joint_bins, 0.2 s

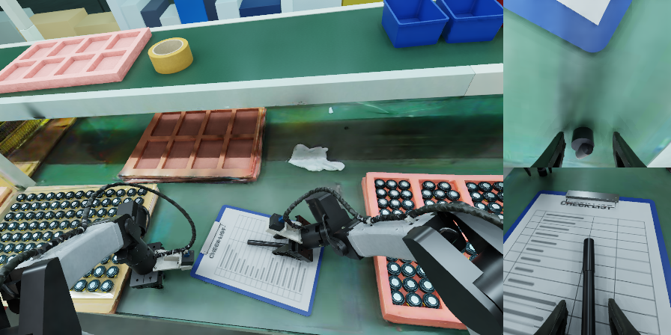R joints 38 123 66 11 -40 -35, 314 78 18, 1 83 -56, 100 -1 1, 41. L joints 18 86 43 -48 0 93, 208 379 18, -2 0 -100, -97 -26 1, 47. Camera -1 5 708, 63 19 -75, 12 -98 -15

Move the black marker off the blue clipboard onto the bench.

128 129 128 130 127 128 101 128 128 128 129 128 128 115
